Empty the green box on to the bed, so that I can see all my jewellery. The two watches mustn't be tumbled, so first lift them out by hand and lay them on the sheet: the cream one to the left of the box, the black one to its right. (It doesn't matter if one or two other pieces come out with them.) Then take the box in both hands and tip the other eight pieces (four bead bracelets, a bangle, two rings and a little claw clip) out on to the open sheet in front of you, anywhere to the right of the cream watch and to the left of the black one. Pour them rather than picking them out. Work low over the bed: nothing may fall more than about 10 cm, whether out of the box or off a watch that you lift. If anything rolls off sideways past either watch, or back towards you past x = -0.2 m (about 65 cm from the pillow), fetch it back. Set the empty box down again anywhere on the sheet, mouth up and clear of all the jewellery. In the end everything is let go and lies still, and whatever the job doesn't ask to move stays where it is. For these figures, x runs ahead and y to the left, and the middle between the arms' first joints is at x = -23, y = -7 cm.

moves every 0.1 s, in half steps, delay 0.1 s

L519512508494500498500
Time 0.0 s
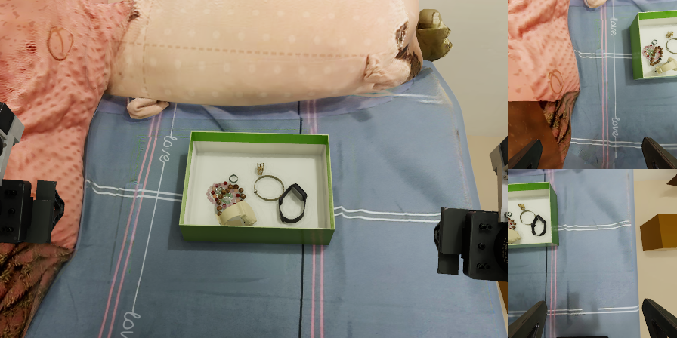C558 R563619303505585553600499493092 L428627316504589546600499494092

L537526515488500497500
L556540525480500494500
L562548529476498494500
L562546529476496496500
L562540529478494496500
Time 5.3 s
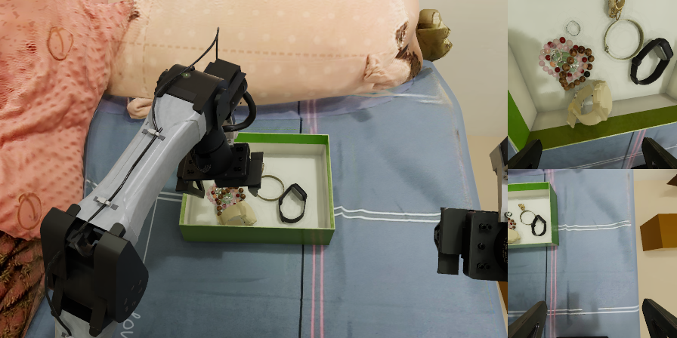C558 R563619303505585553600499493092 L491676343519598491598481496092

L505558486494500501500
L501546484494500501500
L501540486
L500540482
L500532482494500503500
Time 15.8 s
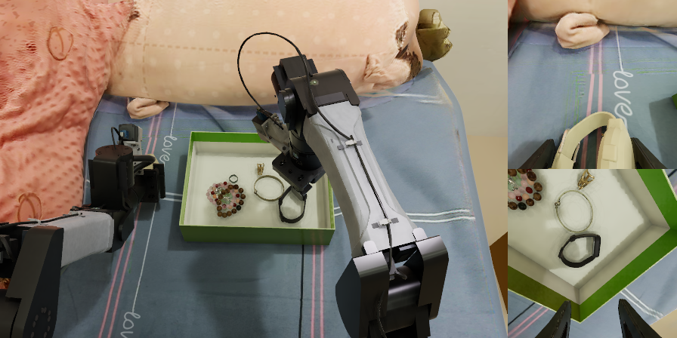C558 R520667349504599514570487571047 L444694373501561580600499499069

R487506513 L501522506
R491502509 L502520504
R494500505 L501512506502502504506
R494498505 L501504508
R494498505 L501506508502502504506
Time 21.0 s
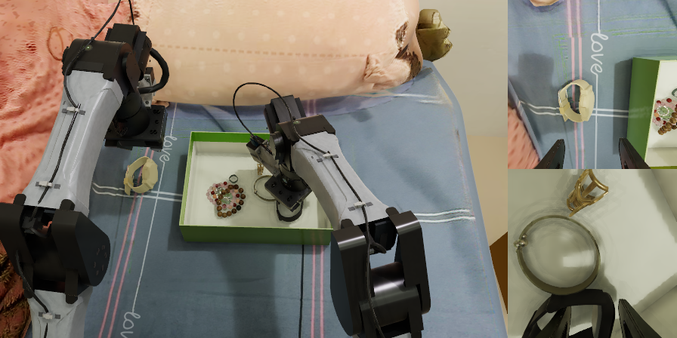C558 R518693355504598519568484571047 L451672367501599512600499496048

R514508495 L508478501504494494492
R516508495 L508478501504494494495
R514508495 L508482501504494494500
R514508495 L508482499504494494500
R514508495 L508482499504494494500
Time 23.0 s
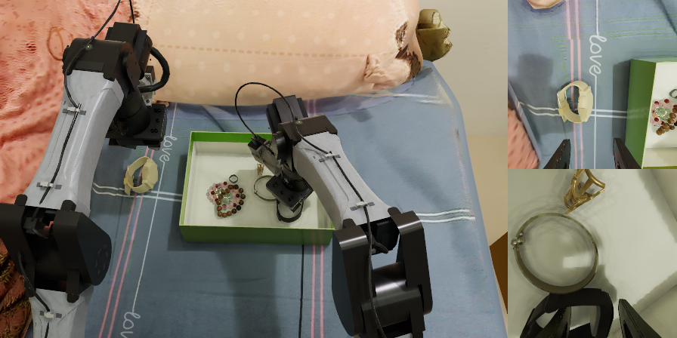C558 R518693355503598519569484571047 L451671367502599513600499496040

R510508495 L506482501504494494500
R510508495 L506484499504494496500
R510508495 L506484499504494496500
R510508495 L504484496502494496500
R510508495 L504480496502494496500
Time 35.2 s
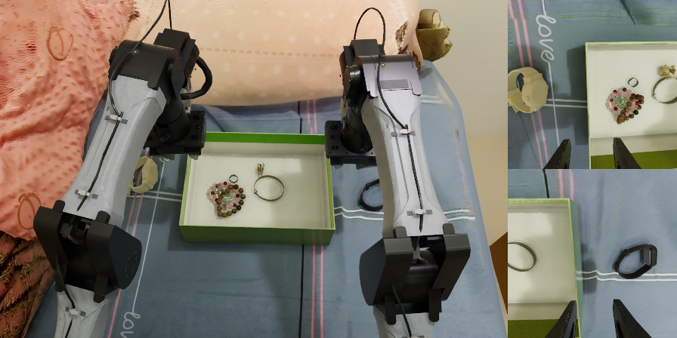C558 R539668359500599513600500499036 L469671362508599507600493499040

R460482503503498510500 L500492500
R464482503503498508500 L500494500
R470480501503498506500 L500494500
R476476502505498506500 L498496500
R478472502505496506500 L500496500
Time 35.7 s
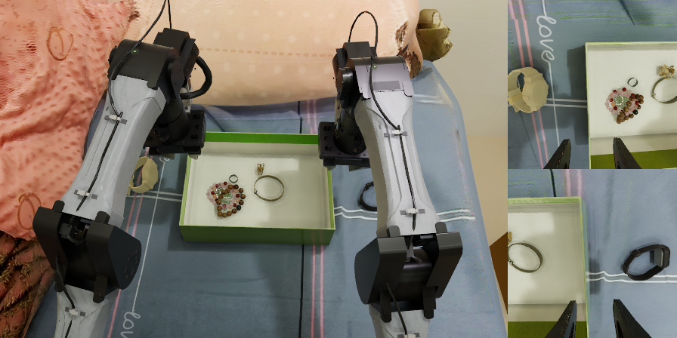C558 R536669359499599512600502497036 L469671362508599507600492499040

R478474502506496504500 L500496500
R478474502506496504500 L500496500
R480474502506496504500 L500496500
R480474502506496504500 L500496500
R478474502506496504500 L500496500
R480474502506496504500
R478474502506496504500
R480474502506496504500
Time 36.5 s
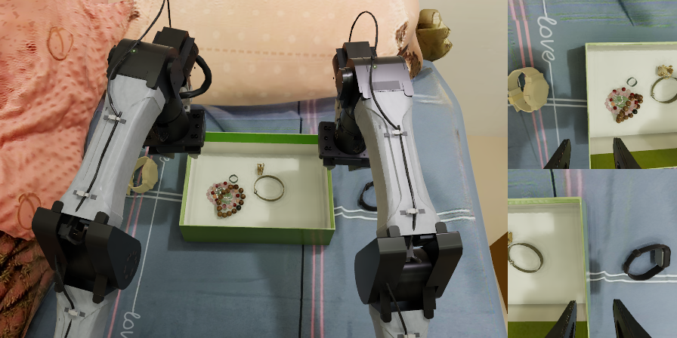C558 R536669359499599512600502497036 L469670362508599508600492499040

R480472502506496504500
R480474502506496504500
R479490488500496504500 L499518488492500503500
R480508476490496503500 L496536474484500505500
R479526460482496502500 L495556461475500508500
R477522458482496502500 L495564459473500508500
R479510468488496503500 L498548474481500506500
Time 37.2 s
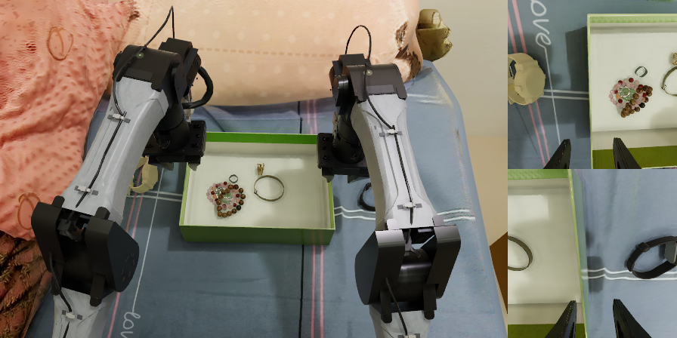C558 R536679353500600498600500497036 L468677355504600496600496499040

R478492478494496503500 L500542478486498505500
R480494480494496503500 L500540480486498505500
R478502476490498503500 L498546476483498507500
R478504478492498503500 L498540482486498505500
R480506480492496503500 L498542482486498505500
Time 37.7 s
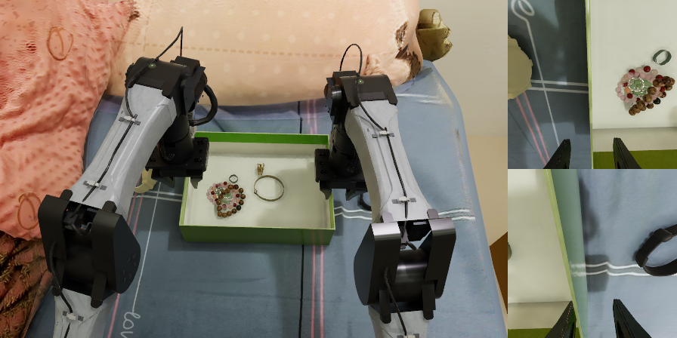C558 R536682349500600491600499497036 L468682351502599487600498499040

R480508480492496503500 L497540484488498505500
R479502486494496503500 L497542484486498505500
R479504486494496503500 L497538486488500505500
R479506486494496503500 L499540490490500503500
R479512482492496503500 L497544488488500505500
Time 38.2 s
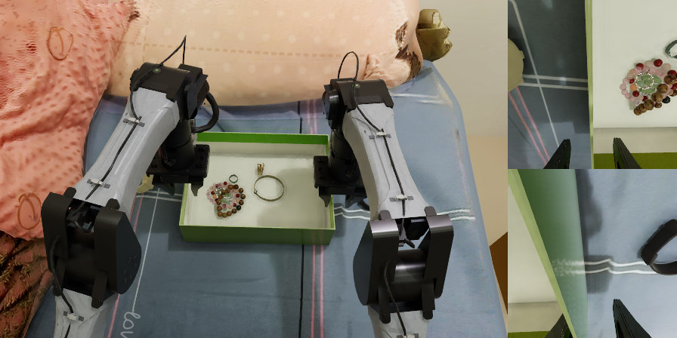C558 R536684348501599487600499497036 L468684348501599483600499499040

R480514480490496503500 L497542486486498505500
R480514480490496503500 L499538490490498503500
R479514482490496503500 L499538494492498503500
R479512482490494503500 L499538494490498503500
R479512482490494503500 L498532496492500503500
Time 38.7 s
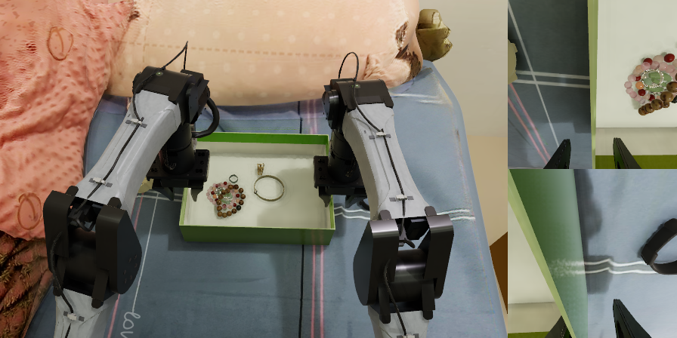C558 R536684348501599487600499496036 L468685347500598480600500499040

R479512482490494503500 L500532498494500503500
R479512482490494503500 L500532500494500501500
R479512482490494503500 L500532500494500501500
R479512484492494503500 L498532500494498503500
R479512484492494503500 L498532500494498503500
R481512484492494503500 L500532500494500501500
R481512484492494503500 L500532500494500501500
R481512484492494503500 L498532500494500503500
R481512484492494503500 L498532500494500503500
R481512484492494503500 L500532500494500501500
R481512484492494503500 L500532500494500501500
R481512484492494503500 L500532500494500501500
R481512484492494503500 L498532500494500503500
R481512484492494503463 L498532500494500503460
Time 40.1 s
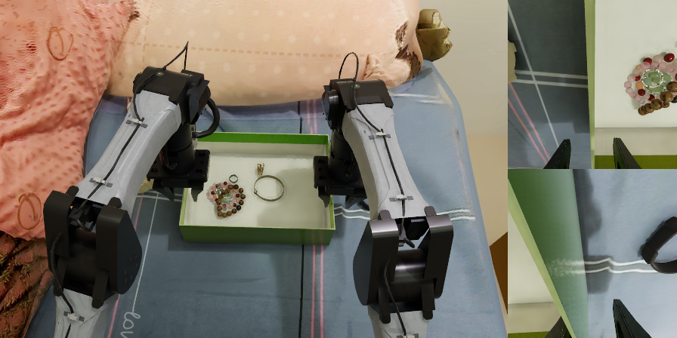C558 R536684348501599487600498495036 L468685347500598480600500499040

R481512484492494503463 L498530498494500501460
R485512485492492501486 L500530500494500501484
R495514488492494501500 L490530499494504505500
R495514486492494501500 L490530499494504503500
R495514486492496501500 L490530501494504503500
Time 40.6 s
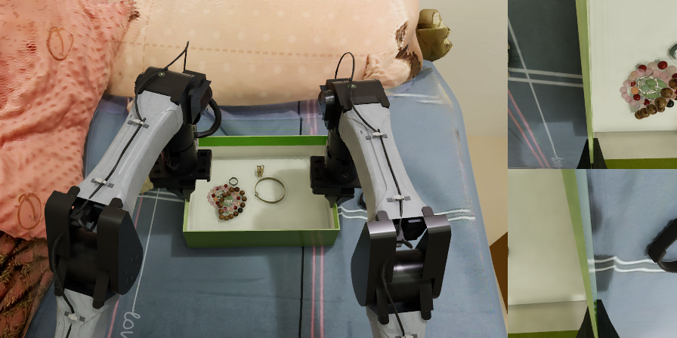C558 R534684347500599487600500496003 L469685347501598480600499502002

R496484498504496500497 L492492503506506502498
R497452510518498500497 L495452508518506502498
R500430518532500501497 L497430516532506501498
R505408531548502500498 L502410526546508500498
R514394549560508499498 L510404547558508497498
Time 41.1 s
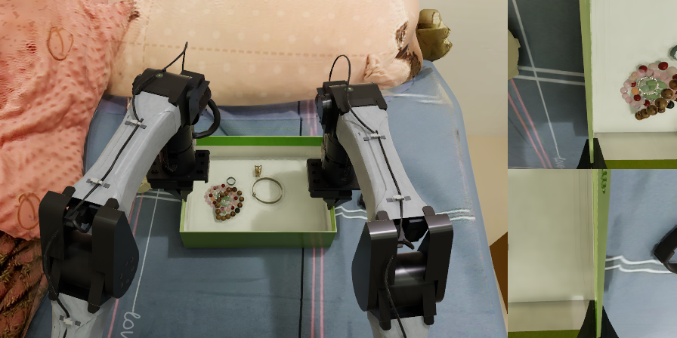C558 R533683347499600493600501501002 L468683348499599488600501501002

R519390558565508495498 L515406557562508497498
R525400562563510493498 L519420560561506495498
R527410560559510493498 L521434560559506495498
R529418559559510495498 L523444560557506495498
R531420557561510495498 L523444560558508497498
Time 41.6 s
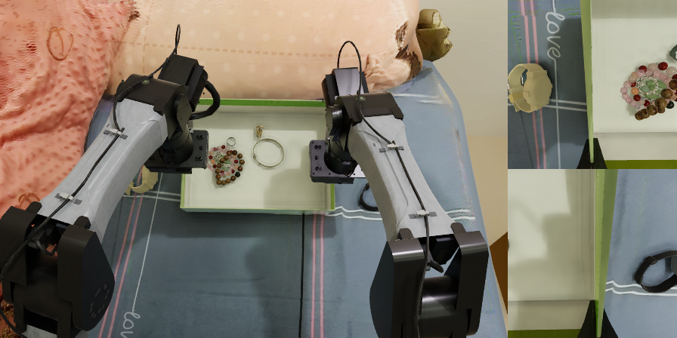C558 R533675359500595530600501500002 L469676361500597525600500500002

R532422555561510495498 L525448560558508497498
R532424553561510495498 L525452558558506497498
R530428553561508495498 L523456556558506497498
R530430551561508495498 L524460554558504497498
R528426551561506495498 L522456554559504495498
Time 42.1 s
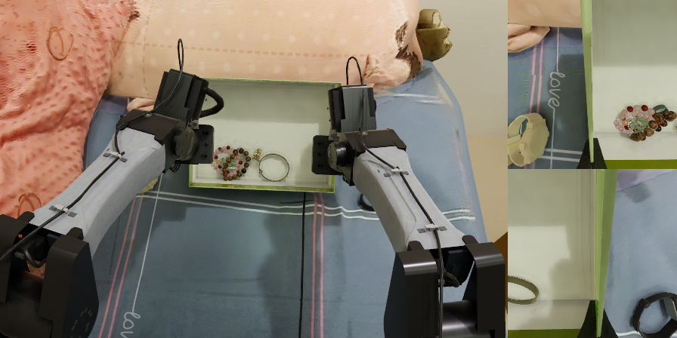C558 R536675370503579562600499496002 L471677375504582558600499496002

R526424550561506495498 L520456554556504497498
R524428550559504495498 L518460554556502497498
R524432550559504495498 L518464554556502497498
R522434548557502495498 L516470551554500497498
R520444546555502495498 L514480551552500496498
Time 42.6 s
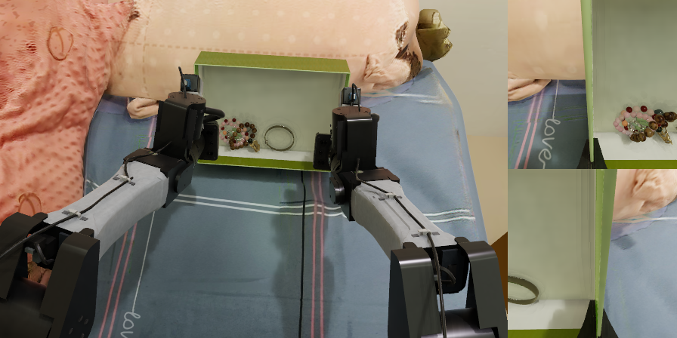C558 R539672380507549587600499492002 L474672387508553584600498492002

R517458538549500494498 L510496543547498496498
R514468529543500494498 L509506535541498495498
R510460523541498495498 L504500528538496497498
R508448521543496496498 L502488526538496497498
R504442518541496495498 L500480522538494497498
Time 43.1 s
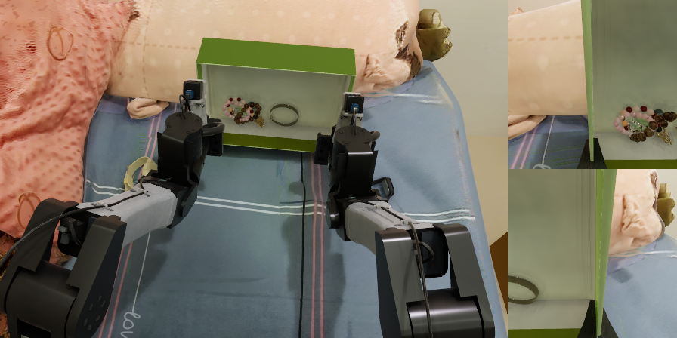C558 R541671385511521597599499490002 L477672394511525596599498489002

R503444514541494495498 L496482520536494497498
R499444512539494495498 L495484516535492495498
R497446508537494495498 L493486513534492497498
R496442506537494493498 L491482511535492495498
R496436506539494495498 L491476511535492495498
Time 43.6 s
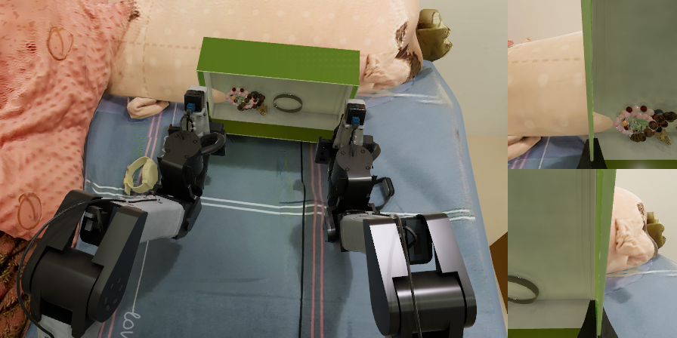C558 R542670386512499599599498488002 L478671396513504599599498488002

R494430503539492495498 L489466511534492497498
R494424503539492495498 L489456511536492497498
R492414503541492495498 L489446511538492497498
R492406503543492496498 L489436511540492497498
R492398503544492498498 L489426513542490498498
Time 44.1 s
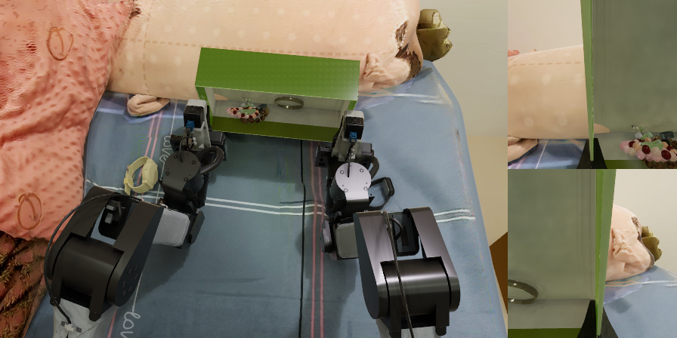C558 R542671385512484598599497487002 L478672396513489599599497487002

R492388505547492496498 L489416515544490498498
R492386505544490498498 L489412515542490498498
R492384505542490498498 L489408515540490499498
R492386505538490499498 L491408515536490501498
R491386507536490499498 L491408515532490501498
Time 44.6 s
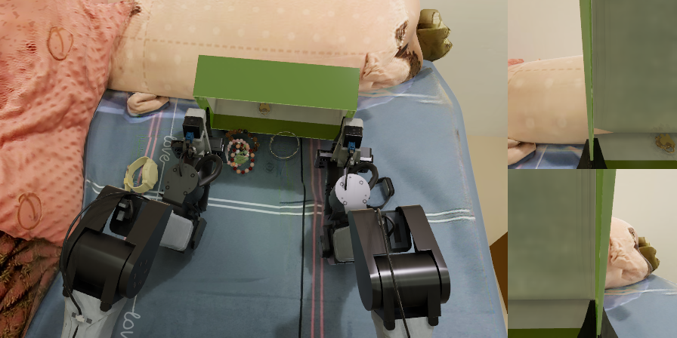C558 R542670385512475596599496487002 L478671395512479597599496487002

R491386507534490499498 L491408515530490501498
R491386507534490499498 L491408515530490501498
R491386507534490499498 L489408515530490501498
R491386507534490499498 L489408515530490501498
R491388507534490499498 L489410515530492501498
R491388507534490499498 L491410515528492500498
R492398505530492501498 L493416517526492500498
R492402503528492500498 L495422516524492502498
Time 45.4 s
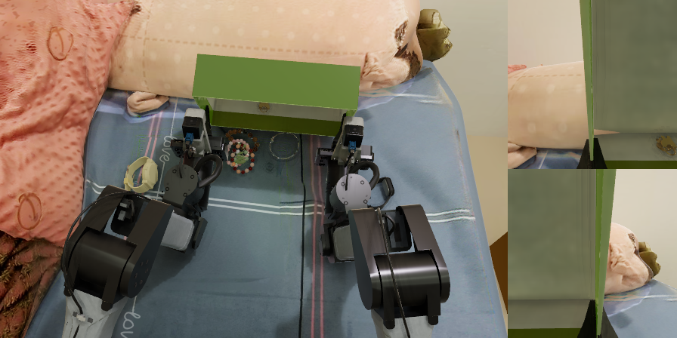C558 R542668385511472595599496488002 L478669395512476596599496487002

R492404503528492500498 L495422516524494502498
R492404503528492500498 L495424516524494502498
R492406503526492500498 L495424516524494502498
R492406503526492500498 L495424516524494502498
R492406503526492500498 L495424516524494502498
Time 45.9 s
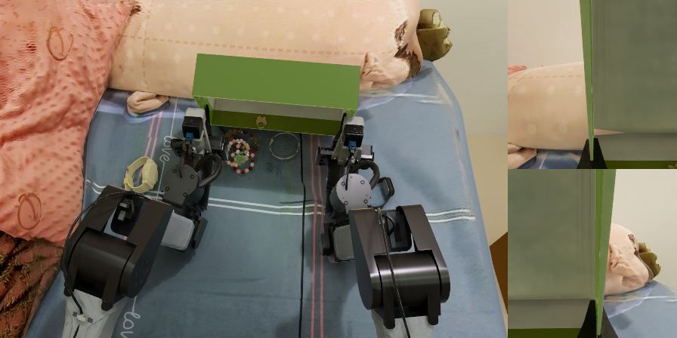C558 R542668385511472595599496488002 L478669395512476596599496487002

R492406503526492500498 L495424516524492502498
R492406503526492500498 L495424516524492502498
R492412501524492500498 L495428516522494502498
R492420499522494502498 L495432516520494502498
R492428497520494502498 L495436516518494503498
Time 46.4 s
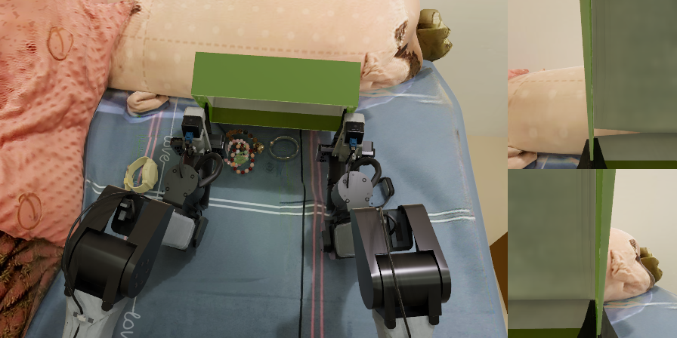C558 R542666386509470595599496489002 L478667395510474596599496488002

R492428495520496502498 L497438516518494503498
R492430495520496502498 L495438516518494503498
R492430495520496502498 L495438516518494503498
R494430496520496502498 L495438516518494503498
R492430495520496502498 L495438516518494503498
R492430495520496502498 L495438516518494503498
R492430495520496504498 L495438516518496503498
R492430495520496502498 L497438516518496503498
R492430495520496502498 L497438516518494503498
R492430495520496504498 L495438516518494503498
R500500500500500500498 L500500500500500500498
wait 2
L494498501
R501472486494498503498 L494476501492498503498
R502448472485498509498 L494454501485496507498
R501416460473498510498 L493420483473494508498
R498390452467494509498 L489396465467492509498
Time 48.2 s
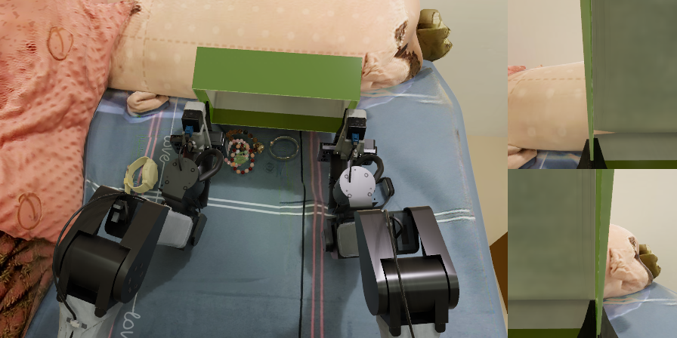C558 R543663384511481598599495488002 L479665395513486598599495487002

R491400445465492509498 L482404452465490509498
R489418439465494509498 L478426446465490509498
R487458435461496509498 L481466444459492509498
R488484433457496508498 L479492444455494508498
R490490429457498508498 L481500440455494508498
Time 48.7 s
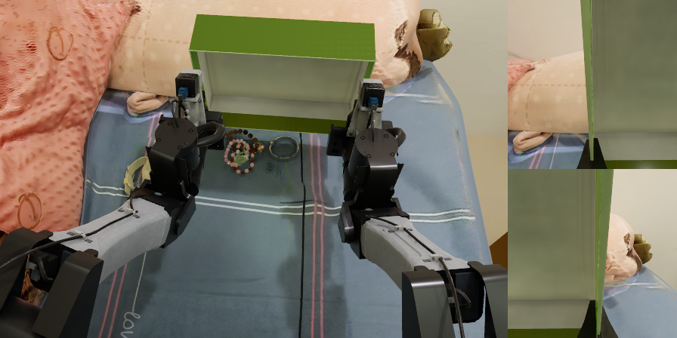C558 R542649374509513599600497491002 L478650383511518598599496490002

R490484427459498507498 L483496440457496506498
R494478427461500507498 L485492441459496507498
R496470431463502507498 L489484445463498507498
R496464431467502505498 L491480441465498505498
R496464427467504505498 L489480439467498505498
